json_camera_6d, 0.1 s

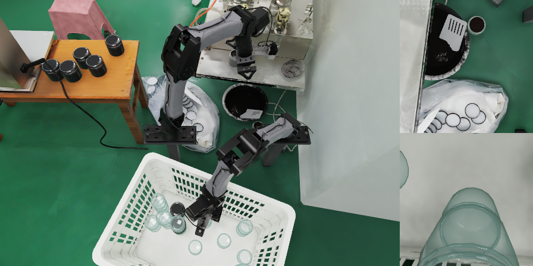R 29 352 1152, -6 59 81, -94 -30 15, 69. L 187 -257 1054, 26 45 86, -1 89 -46, 91. Camera 1302, 0 -46 -89
{"right": {"position": [0.029, 0.352, 1.152], "rotation": [-0.333, 0.752, -0.569, -0.941, -0.302, 0.153], "gripper": 0.069}, "left": {"position": [0.187, -0.257, 1.054], "rotation": [0.966, -0.113, -0.232, -0.006, 0.888, -0.460], "gripper": 0.091}}

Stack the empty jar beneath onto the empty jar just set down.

{"right": {"position": [0.029, 0.354, 1.154], "rotation": [-0.333, 0.753, -0.568, -0.941, -0.302, 0.152], "gripper": 0.085}, "left": {"position": [0.187, -0.257, 1.055], "rotation": [0.966, -0.113, -0.231, -0.006, 0.888, -0.460], "gripper": 0.092}}
